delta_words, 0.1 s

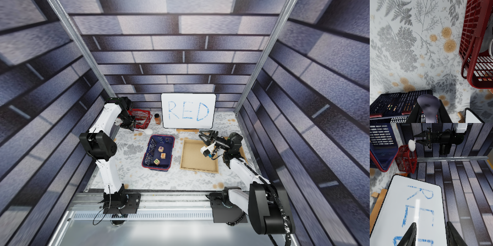R 97 545 359, -87 1 49, 0 -100 1, 40. L -370 629 460, 2 100 0, 18 -1 98, 21. Camera 799, 0 77 63, 100 0 0

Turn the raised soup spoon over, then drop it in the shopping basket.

R right 0 close 1 L left 3 up 2 away 1 ccw 11 tipleft 1 close 21
